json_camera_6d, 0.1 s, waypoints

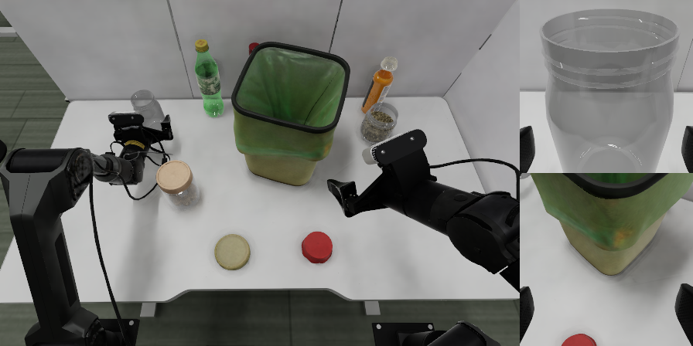R 169 1 522, -37 -26 89, 89 -39 25, 99. L -312 -149 860, -1 -68 73, 100 -2 0, 99. Camera 722, -1 -50 -86
{"right": {"position": [0.169, 0.001, 0.522], "rotation": [-0.281, -0.882, -0.377, 0.887, -0.389, 0.250], "gripper": 0.099}, "left": {"position": [-0.312, -0.149, 0.860], "rotation": [-0.016, -0.731, -0.682, 1.000, -0.021, -0.001], "gripper": 0.099}}

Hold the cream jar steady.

{"right": {"position": [0.098, 0.009, 0.560], "rotation": [-0.358, -0.829, -0.430, 0.796, -0.512, 0.322], "gripper": 0.099}, "left": {"position": [-0.310, -0.128, 0.807], "rotation": [-0.010, -0.721, -0.693, 1.000, -0.013, -0.002], "gripper": 0.099}}
